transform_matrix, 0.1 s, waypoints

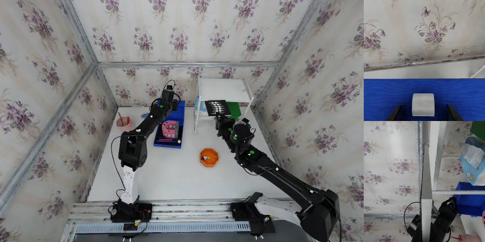R 349 -124 355, 97 23 -2, -2 -1 -100, 6. L 579 119 219, 84 -9 -53, -11 -99 -1, 46. Camera -119 65 882, 63 -2 -77, -1 -100 1
right matrix: 0.234 -0.019 0.972 0.349 -0.972 -0.015 0.234 -0.124 0.010 -1.000 -0.022 0.355; gripper: 0.006
left matrix: 0.530 -0.114 0.840 0.579 -0.072 -0.993 -0.089 0.119 0.845 -0.014 -0.535 0.219; gripper: 0.046

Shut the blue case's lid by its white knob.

right matrix: 0.230 -0.026 0.973 0.349 -0.973 -0.013 0.230 -0.124 0.007 -1.000 -0.028 0.355; gripper: 0.000
left matrix: 0.513 -0.121 0.850 0.591 -0.069 -0.993 -0.100 0.118 0.856 -0.007 -0.518 0.222; gripper: 0.047
